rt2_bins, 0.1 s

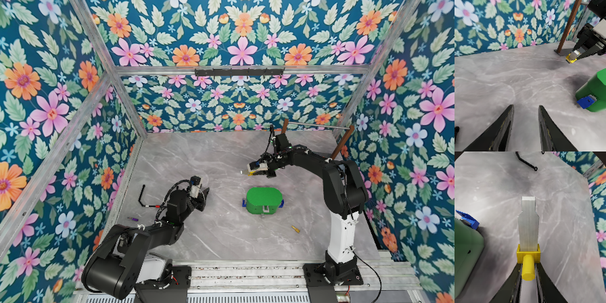R 403 -54 91, 7 71 -70, 92 22 32, 19. L 314 169 110, 82 -46 -33, -48 -88 4, 36. Camera -114 71 888, 63 0 -78, -2 -100 -1

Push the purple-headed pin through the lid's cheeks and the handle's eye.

0 128 128 128 128 128 128 255 124 137 127 126 134 142 165
